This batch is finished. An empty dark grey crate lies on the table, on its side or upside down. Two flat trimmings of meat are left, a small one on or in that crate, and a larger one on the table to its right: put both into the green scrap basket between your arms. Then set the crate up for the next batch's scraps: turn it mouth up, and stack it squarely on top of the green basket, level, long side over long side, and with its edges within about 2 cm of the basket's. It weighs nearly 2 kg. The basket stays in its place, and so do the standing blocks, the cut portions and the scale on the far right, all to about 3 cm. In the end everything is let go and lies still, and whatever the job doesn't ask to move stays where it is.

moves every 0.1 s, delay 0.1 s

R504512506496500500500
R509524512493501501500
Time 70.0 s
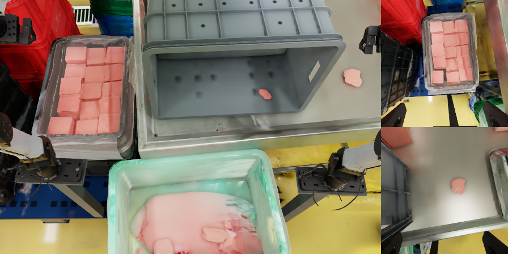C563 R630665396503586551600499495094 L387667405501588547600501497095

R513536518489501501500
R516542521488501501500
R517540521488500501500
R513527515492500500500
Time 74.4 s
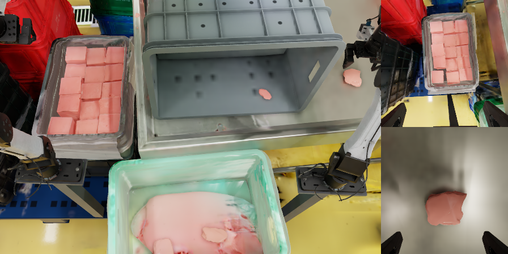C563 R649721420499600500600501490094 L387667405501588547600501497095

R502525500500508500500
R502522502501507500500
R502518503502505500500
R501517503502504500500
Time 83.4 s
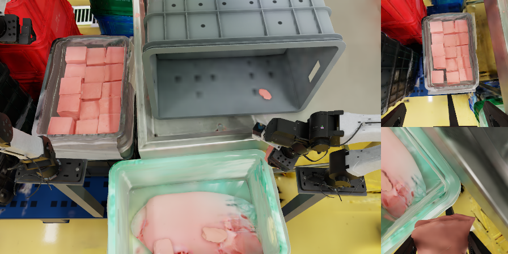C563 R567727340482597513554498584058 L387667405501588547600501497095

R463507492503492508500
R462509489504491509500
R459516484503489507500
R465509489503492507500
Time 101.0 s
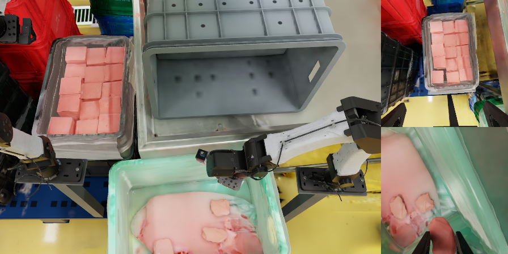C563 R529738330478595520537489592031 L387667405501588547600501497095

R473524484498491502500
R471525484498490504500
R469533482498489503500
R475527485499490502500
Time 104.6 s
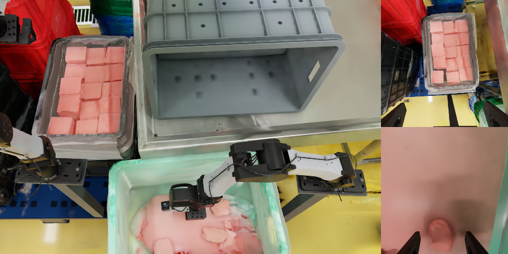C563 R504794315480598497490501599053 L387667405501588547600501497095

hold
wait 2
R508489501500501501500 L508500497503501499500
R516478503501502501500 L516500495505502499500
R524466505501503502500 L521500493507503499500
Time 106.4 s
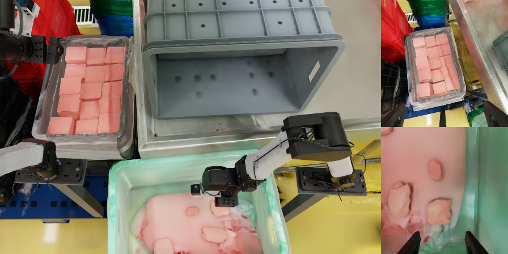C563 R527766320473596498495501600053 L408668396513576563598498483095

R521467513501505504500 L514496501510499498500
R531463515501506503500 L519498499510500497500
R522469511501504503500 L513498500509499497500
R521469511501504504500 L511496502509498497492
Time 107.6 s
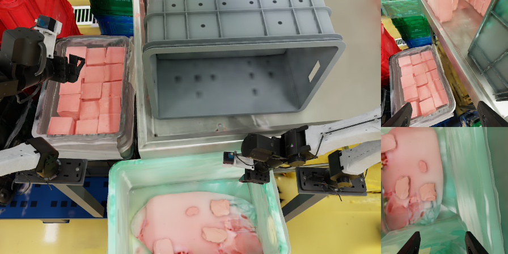C563 R544736332458591502507501600053 L425669389526560576595496470080

R533482510499501501500 L512494501511497496493
R539477514499502502500 L516496498511499496500
R530481508 L511495500509498496500
R531484507499500501500 L509494501510497495493
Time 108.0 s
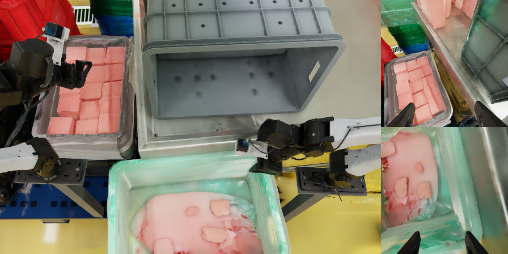C563 R551728338453588504511501599053 L431669387530554579594497466074

R535487509499501500500 L511493500511498494493
R539480513499502503500 L517495496511500494500
R530485507 L512494499509498495500
R529487505500500502496 L512492499510497494492
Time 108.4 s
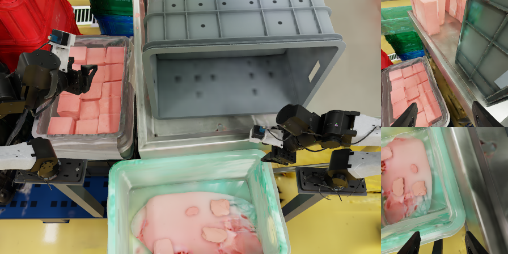C563 R560721344449586508517501599053 L436670385535547581592497462067

R530485506500500502500 L513493498511497494492
R533479513501503504500 L517495495511499494500
R533472515503504507500 L520494493512499493493
R531471512504502507500 L521492493513499492493
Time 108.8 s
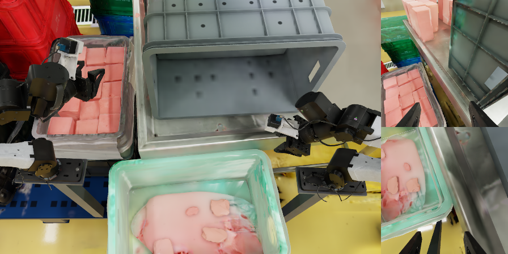C563 R570717349448585512525501597050 L442670382539539583591498458058

R525478506503500506500 L518492494512498493500
R523479504504499506500 L519492494512498493493
R523477505505500507500 L522492493513498493493
R517478503505499506500 L518493494511498495500
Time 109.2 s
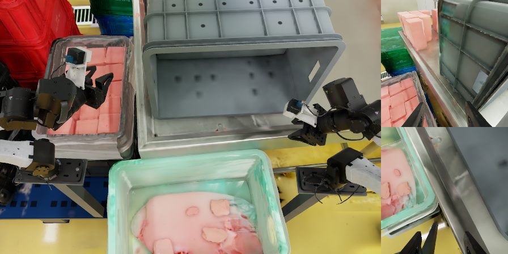C563 R580710356446581522535498594050 L449670378545529585589497454048

R516476503507499507500 L519493494510498495500
R516475503508499508500 L520491494511498494500
R513480502506500507500 L515493495509498495500
R512478503507499508495 L516495495509498496500
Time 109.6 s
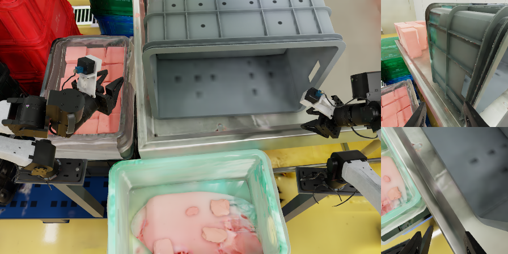C563 R589703362445577533545494589050 L456670375547520586588498452046

R511477503508498509495 L517493495509498495500
R510480504507500508500 L513494496507498496500
R509477505509499510500 L514495497506498497500
R508474506511499512500 L513494499506498497500
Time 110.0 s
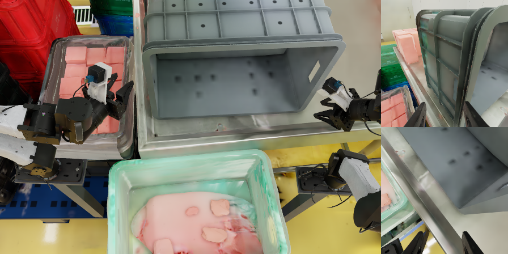C563 R596698366444572541551491585046 L463670373548513587587500452046

R511475508510502512500 L511495499506499497500
R508474512510500513500 L511497499506499497500
R503474513509498514500 L509497499505499497500
R504473515508500514500 L509496499504499498500
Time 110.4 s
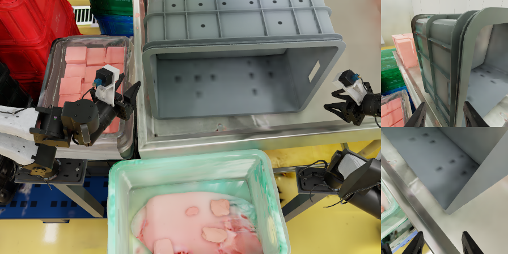C563 R603692372441564550557489581046 L467670372548508587588501452046

R503475514507501513500 L507497499504499498500
R497480507506500510500 L504497499503499499500
R492484506503498509500 L503498499503499499500
R490485506501498508500 L503499500
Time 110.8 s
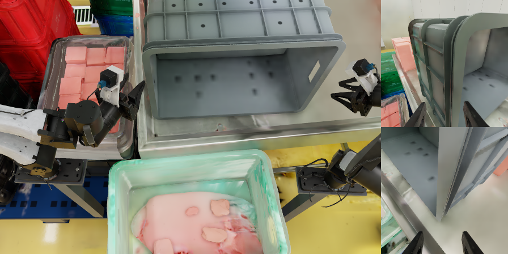C563 R607688377436556553559492580046 L469669372548505588588500452046

R490487508499498508500 L504501500
R491488508499499508500 L503502500
R492489507499499507500 L502501500502499500500
R492488506499500507500 L502500500
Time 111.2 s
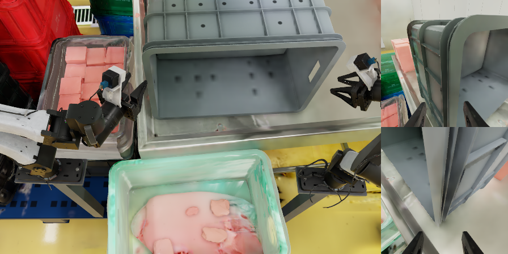C563 R606687380433554550557495582046 L471669372548504588588500452046

R492488506499500507500 L502501500
R492489505499500507500 L502502500
R492490503499500506500 L501502500
R492491500499500505500 L500502501
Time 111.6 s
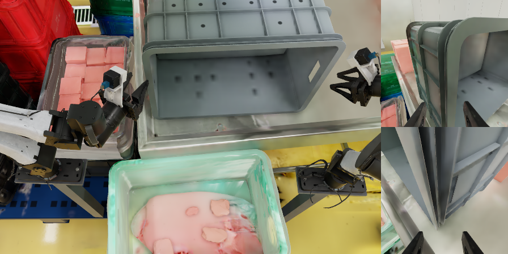C563 R606686383431553549557498582046 L472668372548503588588500452046

R492491498500500505500
R493491497500500505500
R493491497500500504500 L499502500
R493492497500500504500 L499503500
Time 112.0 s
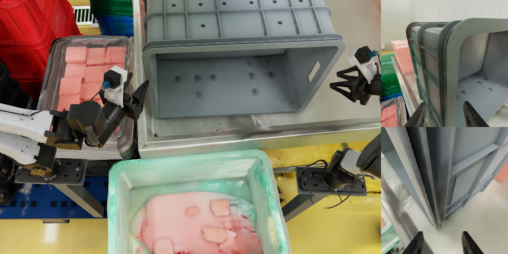C563 R606685384431553549557499582046 L472668372548502588588500452046

R493493496500500504500 L499502500
R494495496500500503500
R496496496
R498499497
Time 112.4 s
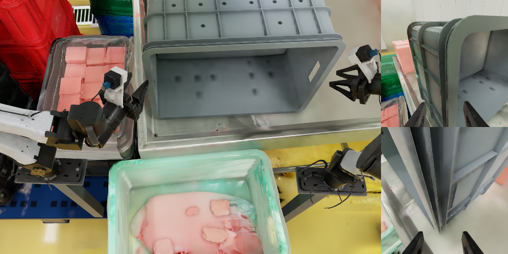C563 R604684383429550549557500582046 L472669372547502588588501453046

R499500499
hold
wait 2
R498504502503496505500 L504501504501500499500
R496508504506492510500 L508501508
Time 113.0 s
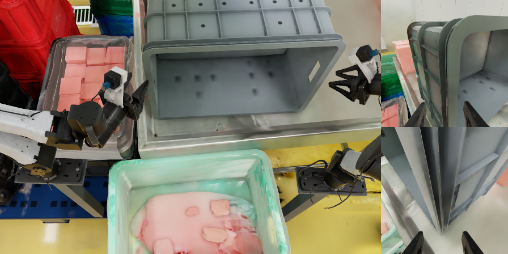C563 R604683383428549549557501582046 L472669373547502588588501453046

R494512505508489515500 L511501512500500498500
R492514505509488517500 L511499514
R490510504511489515500 L511495514500502496500
R487505504511491514500 L512492514500502495500
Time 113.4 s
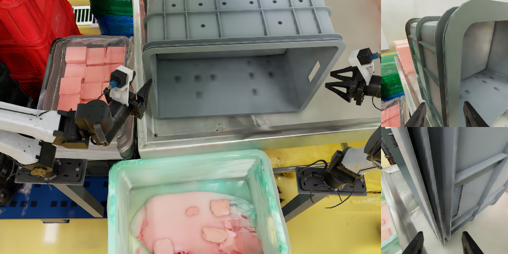C563 R602687385417537543548505588046 L474672376545503589589503455046

R484503504510492512500 L513490514500502494500
R481503504508493511500 L514488514500503495500
R487502503505496507500 L511486509500503495500
R490503504504498506500 L510485508500503495500
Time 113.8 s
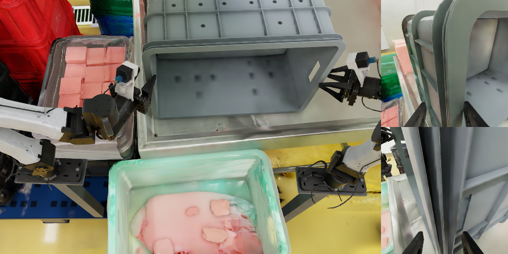C563 R597688386410523538539502592046 L476673380545503589589503455046

R492504505503498506500 L510486507500503495500
R490506505502498506500 L510488509500502495500
R493505504500498505500 L508489507500502495500
R494506504500499505500 L508488506500502495500
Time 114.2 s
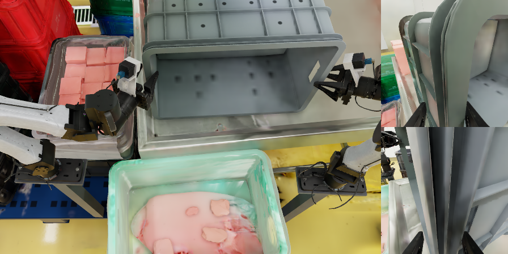C563 R594688387408517536536499593046 L477672383546503589589502454046

R494505504500499505500 L508487507500501495500
R493506504500498505500 L508487508500501495500
R492506504500498505500 L508488509500501495500
R495506503499499504500 L507488507500502495500
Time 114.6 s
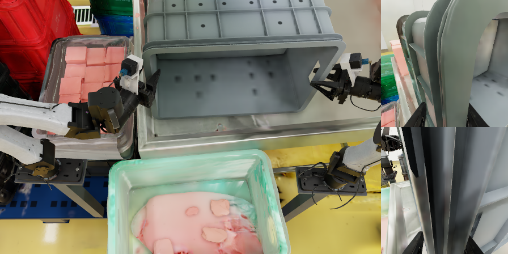C563 R592688388407513534534499594046 L479672384546503589589502454046

R497506502498500503500 L506487504500502495500
R500504502 L505487502500502495500
R500503500 L505487502500501495500
R500503499 L504487502500501495500
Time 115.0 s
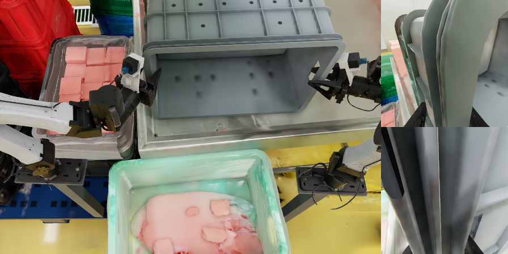C563 R591689389406511533534500594046 L479673385546503589589502454046

R499503498 L504487502500501495500
R499503499 L503490502500501496500
R500502499 L502495501
L501498501
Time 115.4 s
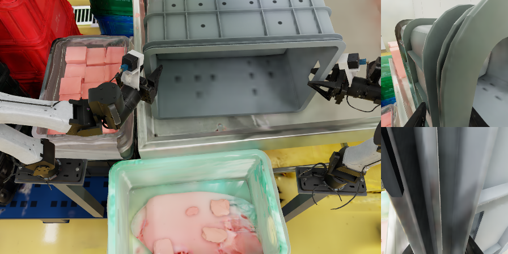C563 R591690389406511534534502594046 L480670386547502588588500453046

hold
hold
R500500500500500500495 L500500500500500500494
R500500501500500500495 L500500500500500500494
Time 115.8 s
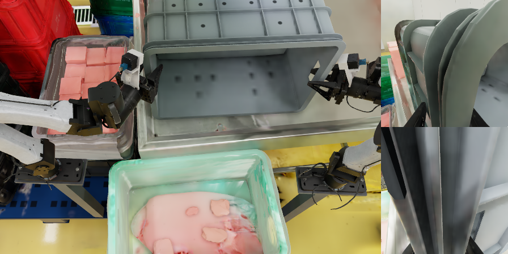C563 R591690389406511533534502594045 L480669386547501588588499453045

R501500501500500500460 L500500500500500500460
R501500501500500500460 L500500500500500500460
R500500501500500500468 L502500498500501500474
R501500501500500500468 L503500497500502499474
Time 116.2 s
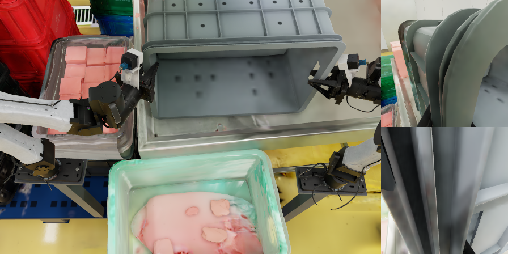C563 R591690389406511533534501594033 L480669386545502589589499455026

R501500502500500500468 L503500497500502499474
L502500498
L502500498
L502500498
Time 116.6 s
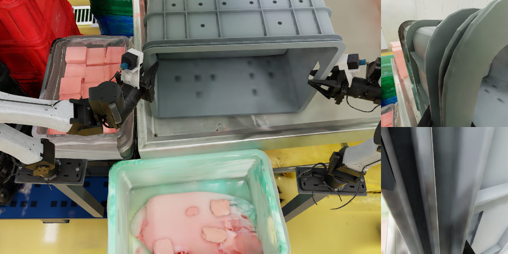C563 R591690389406511533533501594033 L480669386545502589589500455026

L502500499
L502500499
L502500499
L501500499
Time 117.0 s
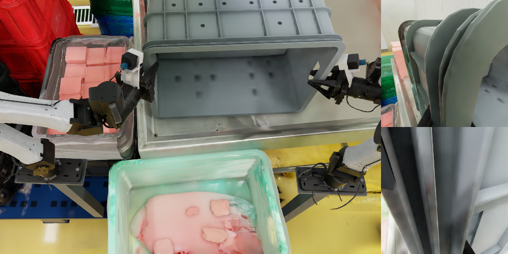C563 R591690389406511533533501594033 L480669386545501589589499455026

L501500498
L501500498
L501500498
L501500498
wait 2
R500494501 L501494499
R500488500 L501488499
R500484500 L501484498
R500480500 L501480498
R500481499 L501481498
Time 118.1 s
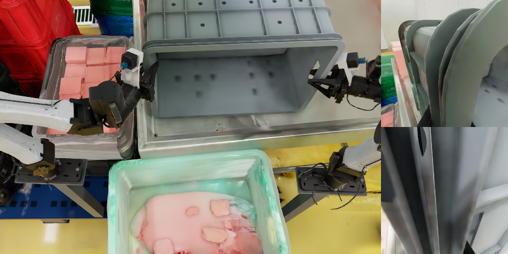C563 R590689389406513532533501595033 L480669387545502589589499455026

R500482498501501503490 L501482497
R500483498502501504490 L501483497
R500483498502501504490 L501483496
R499483498503501504490 L501483496
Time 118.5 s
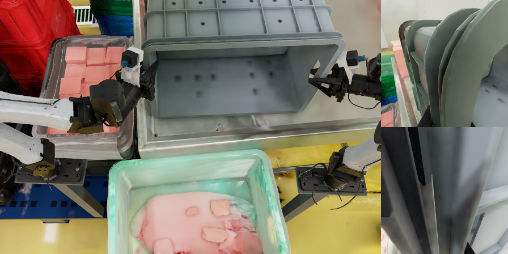C563 R591689389406515532532502595033 L480669387544503590590499456026

R499483498503501504490 L501484496
R499485498503501504490 L501485496
R500486499504501504490 L501486497502502499490
R500487500504501504490 L501487497502502499490
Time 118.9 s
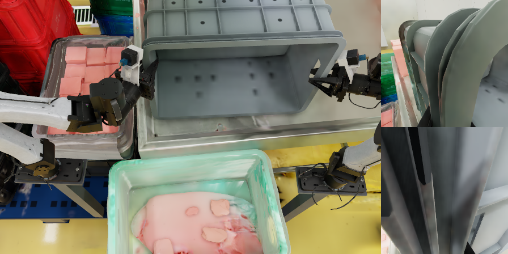C563 R590688389406515531532504595033 L479668387545504589590498456026

R500488501504501504490 L501488497503502499490
R500489502505501504490 L501489498503502499490
R500489502505501504490 L501489498503502499490
R500490503505501504490 L502490498503502500490
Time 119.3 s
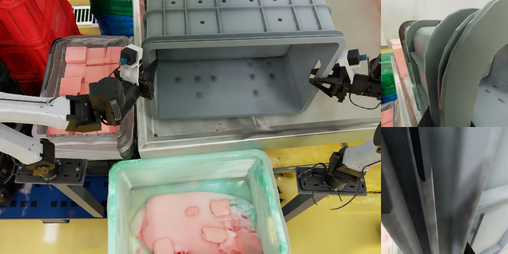C563 R590687388406515532533504594033 L479667387545504589589498455026

R500491504505501504490 L502490498503502500490
R500491504505501504490 L502491498503501500490
R500492504505500504490 L502492499503501500490
R501493504504500504490 L502493499
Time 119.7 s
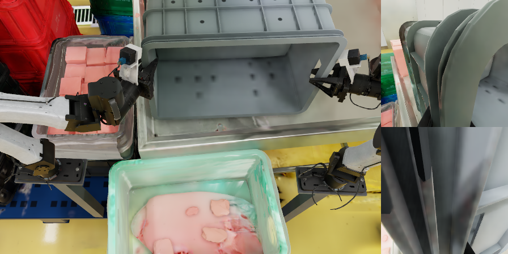C563 R590687388406516532533504594033 L479667387545504589589498455026

R501493504504500504490 L502494499
R501494504504501504490 L502495499
R501495504503501504490 L502496499
R501495504503501504490 L502496499
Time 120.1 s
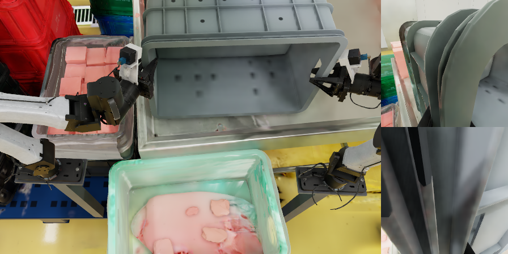C563 R590686388406515532532503595033 L479666387545503589589499455026

R501495504503501504490 L502497499
R501495503503501504490 L502497499
R501495503503501504490 L502497499
R501495503503501504490 L502497499
R501495503502501504490 L502497499
R501495503502501504490 L502497499
R501495503502501504490 L502497499
R501495503502501504490 L502497499
R501495503502501504490 L502497499
R500486502499501505490 L501489499498501499490
R499478500496502505490 L500480500496501498490
R497463497491503505490 L498467501491501498490
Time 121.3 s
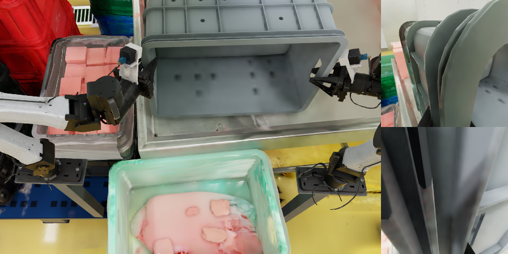C563 R590685388406515532532503595033 L479664387545503589589499455026

R495452494486503505490 L495460501487501496490
R494445492481504505490 L493458503483501495490
R493446492477504505490 L492462504480501494490
R492456492473505504490 L491472505477500493490
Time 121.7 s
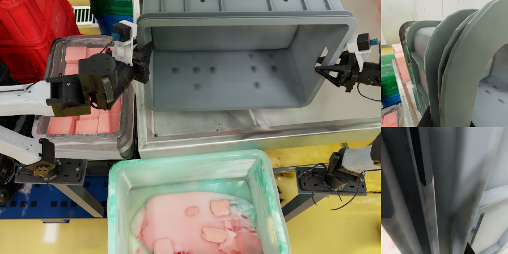C563 R589670387407515533534509593033 L478648388546509589589497455026

R492465493470505503490 L491480505476499493490
R492477496468505502490 L492489506475498493490
R492485499465506501490 L493495507475497493490
R492491500464506500490 L492500508474496494490
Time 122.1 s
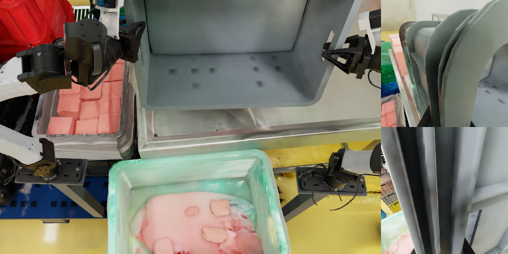C563 R585653384407517532536524590033 L474636389547523585588486455026

R492492501464507500490 L493502508473496494490
R492494502464508500490 L493504508473495494490
R492498504464508500490 L492506509474494494490
R492501507464509500490 L492510509474493494490
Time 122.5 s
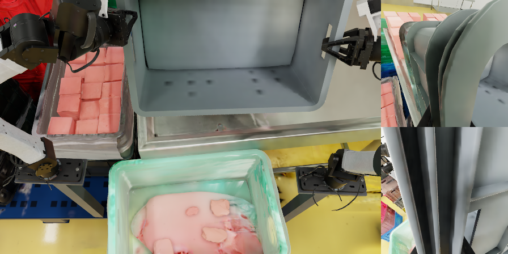C563 R582646382408524530537543582033 L470632391548541578588475459026

R492502508464509500490 L492512510475492494490
R491504509465510499490 L491513510476492494490
R491506509466510499490 L491513510477491494490
R490509509466510498490 L491515510479490494490
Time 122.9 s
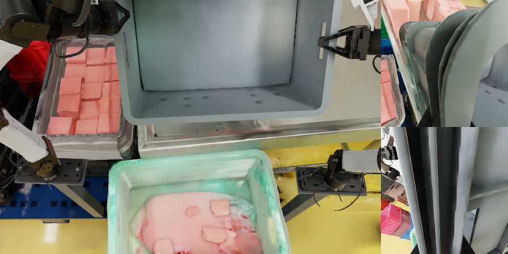C563 R577643380408531526539561569033 L465634392548558566587464468026

R490511509466511497490 L490516511480489494490
R490513509466511496490 L490518511481488495490
R490516509466512496490 L490519512482488495490
R490520507466513495490 L490523511483487495490
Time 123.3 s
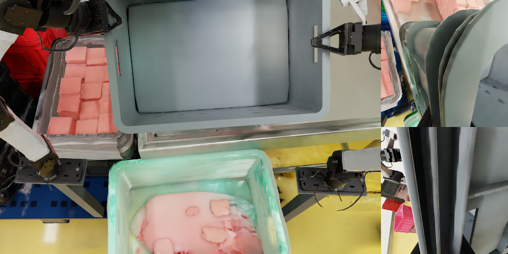C563 R573642378409537519541573554033 L460638390549570552587456477026

R489524505465514494490 L489527511483486496490
R488529503466516492490 L487532507483485496490
R487533500466518490490 L485536505483484497490
R488537496468520488490 L486538500485483498490
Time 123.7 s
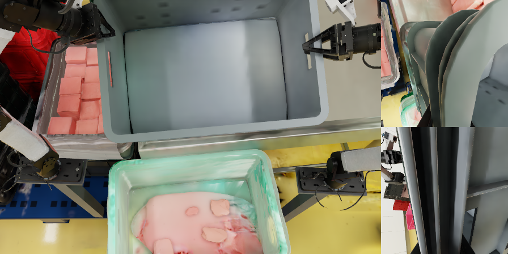C563 R568644375410542513544581538033 L455645386550578538586450488026

R490540494469522486490 L488538498486483498490
R495538500474522486490 L493531503489483499490
R498538501477522484490 L495526501490483498490
R498540501480522482490 L495524499491483499490
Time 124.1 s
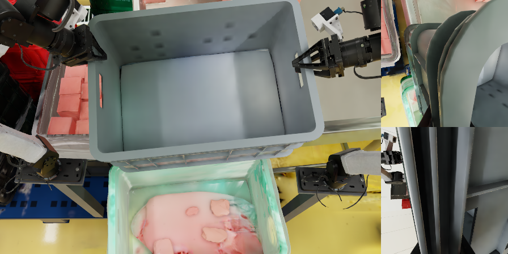C563 R562648365412547505547585522033 L450655376550583525586449498025

R500540505482522482490 L496522502492483499490
R501540500484522481490 L498518495491484499490
R503541495486522480490 L499515490491485499490
R504541497488521480490 L500512490491485499490
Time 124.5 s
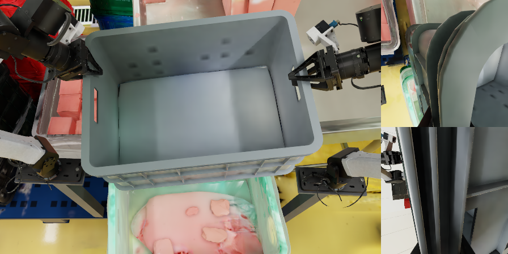C563 R560649356413550503550586515033 L447660368551584518586448501025

R505541495490521479490 L500511484491486499490
R506540494493521479490 L500508481491486499490
R506538498497521479490 L500507481492485499490
R507537498497520480490 L500505477489487499490
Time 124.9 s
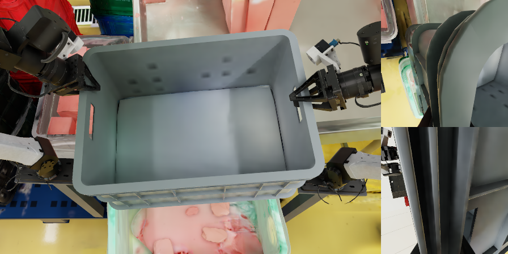C563 R559650341415553497553584509033 L447662358551585512586448500025

R508534501499520481490 L501504473486488498490
R508533513502522482490 L501503480486487498490
R508534513503521483490 L502503474482489498490
R509535507503518483490 L503502468480492498490
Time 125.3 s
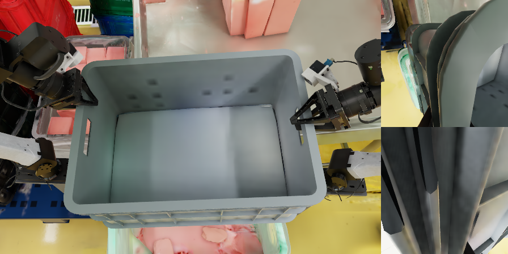C563 R558651329418556486556583504033 L447662348551586506586449500025

R509535511504518483490 L503502471481492498490
R509534505504515484490 L504501464479494497490
R509534497504512484490 L505499459477496496490
R509534498505512485490 L505498460478497496490
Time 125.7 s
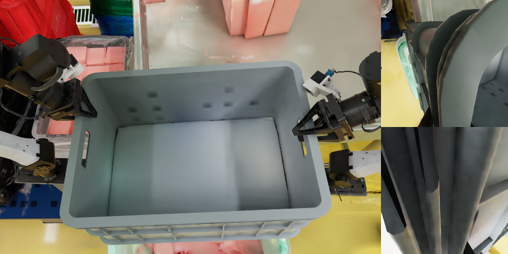C563 R558651322419557483558582499033 L447664340550586498586450503024

R511534496504510486490 L507494460478498495490
R512534496505509487490 L509491462479498494490
R513533495506507487490 L511490463480498493490
R513532498507507488490 L511488467481498493490
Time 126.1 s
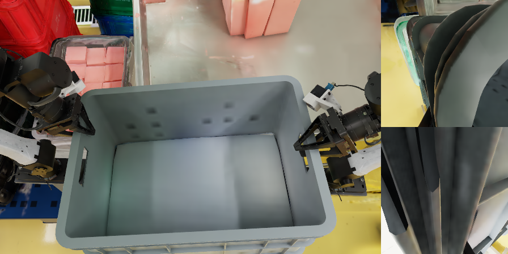C563 R558651313421557479559580495033 L446666330548587487588453505024

R512531500507506488490 L511487471482498492490
R511530503508506489490 L510485475484498491490
R511530504509505489490 L510485477485498491490
R510530505510504490490 L510484479486498491490
